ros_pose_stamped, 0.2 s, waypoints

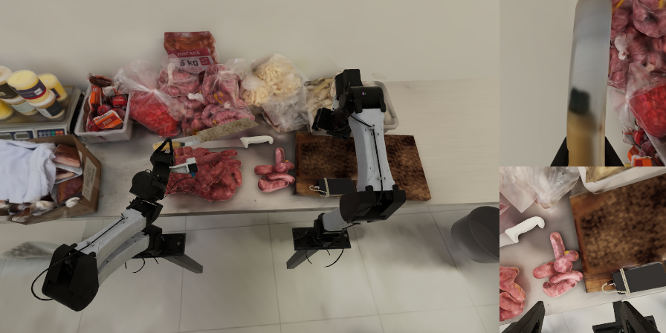R 287 -305 288, 36 5 -93, -32 -93 -17, 70. L 295 228 242, 98 -16 13, 16 18 -97, 25. Camera -190 -36 915, 49 -2 -87, -4 -100 -1
right_pose: {position: {x: 0.2867, y: -0.3051, z: 0.2883}, orientation: {x: -0.967, y: 0.176, z: -0.173, w: 0.058}}
right_gripper: {position: 0.0696}
left_pose: {position: {x: 0.2947, y: 0.2280, z: 0.2420}, orientation: {x: -0.372, y: 0.542, z: -0.519, w: 0.546}}
left_gripper: {position: 0.0252}

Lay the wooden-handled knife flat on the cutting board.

right_pose: {position: {x: 0.2809, y: -0.2818, z: 0.2812}, orientation: {x: -0.926, y: 0.349, z: -0.111, w: 0.089}}
right_gripper: {position: 0.0705}
left_pose: {position: {x: 0.2973, y: 0.1605, z: 0.2798}, orientation: {x: -0.336, y: 0.534, z: -0.557, w: 0.540}}
left_gripper: {position: 0.0000}
